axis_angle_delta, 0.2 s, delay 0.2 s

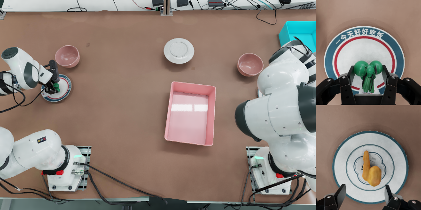R 374 -610 91, 1 0 -100, -65 76 0, 68. L 402 652 38, 0 0 -100, -95 -32 1, 60. Camera -44 25 1046, 32 2 -95, 1 -100 -2

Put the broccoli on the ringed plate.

right position: 4.6 2.7 3.4; rotation: 0.11 0.46 0.88 8.3; gripper: 4.0
left position: 0.8 0.6 1.3; rotation: 0.38 -0.53 -0.76 0.8; gripper: 7.6
